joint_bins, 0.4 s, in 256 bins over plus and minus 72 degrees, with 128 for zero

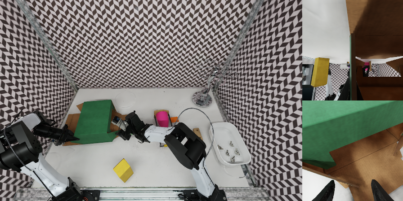R joints 48 122 75 11 -17 -13, 338 144 55, 29 77 -57, 94 -35 1, 59. L joints 35 113 78 -84 39 -47, 269 369 82, 4 -74 -67, 100 6 0, 4. Camera -42 -53 797, 64 0 -77, 0 -100 -1

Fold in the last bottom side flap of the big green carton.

131 140 148 120 131 130 167 128 129 128 128 129 127 0
